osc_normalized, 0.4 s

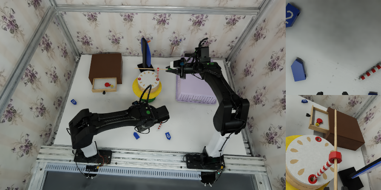R 425 -85 262, 19 91 -36, 89 -1 46, 11. L 169 31 113, 28 6 -96, 51 -85 9, 18. Camera -140 16 950, 50 3 -86, 5 -100 -1

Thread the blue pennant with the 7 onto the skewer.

[0.000, 0.000, 0.000, 0.000, 0.000, 0.000, 1.00, -0.158, 0.131, -0.127, -0.018, 0.199, 0.087, 0.62]
